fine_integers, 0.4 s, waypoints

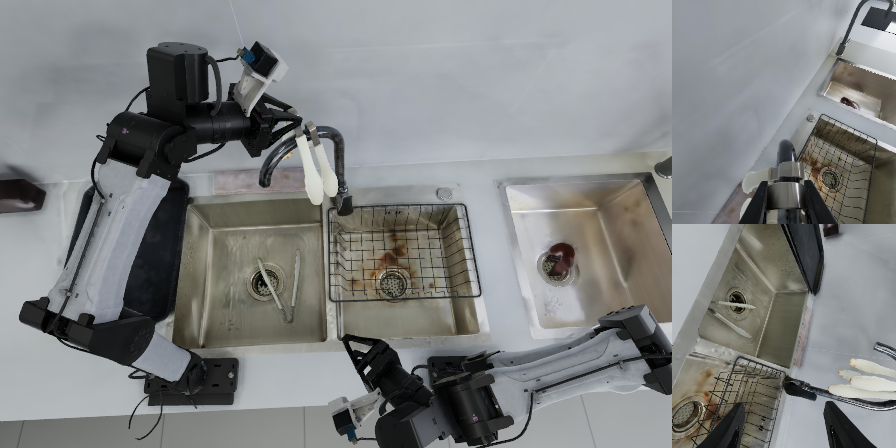R 46 -39 183, 58 66 -48, 41 26 87, 59. L 399 62 399, 44 -76 -47, -84 -53 7, 26. Camera 10 -13 885, 37 0 -93, -1 -100 -1
4559,-3921,18281,10297,22442,14075,5913,39939,6227,39870,20379,-10733,11770,2647

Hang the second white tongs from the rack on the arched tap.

4584,-3942,18227,10280,22431,14038,5976,40087,6002,38298,20387,-10729,11735,1962
